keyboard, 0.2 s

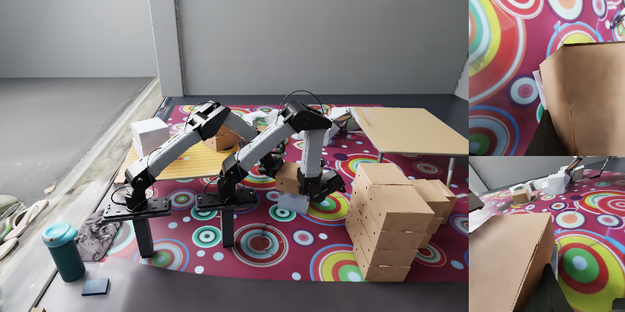R 312 696 977, 12 40 91, 97 16 -20, 0. L 188 708 1039, 49 87 9, 74 -36 -56, 0. Camera 822, 0 50 87, 100 0 0

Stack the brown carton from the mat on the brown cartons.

R> f2 j1 L> d3 r5 w1 l1
